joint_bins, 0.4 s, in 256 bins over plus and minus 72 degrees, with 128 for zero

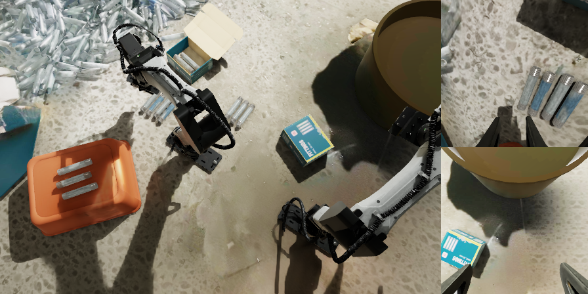R joints -13 77 99 -83 -6 -12, 279 -277 309, 50 -2 -87, 0 -100 2, 94. L joints 74 64 47 -52 -1 59, 62 466 116, 8 37 -93, 28 -90 -34, 28. Camera -217 -36 983, 27 19 -95, 58 -82 0

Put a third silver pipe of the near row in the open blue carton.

128 128 128 128 128 128 255 132 152 131 129 129 135 80
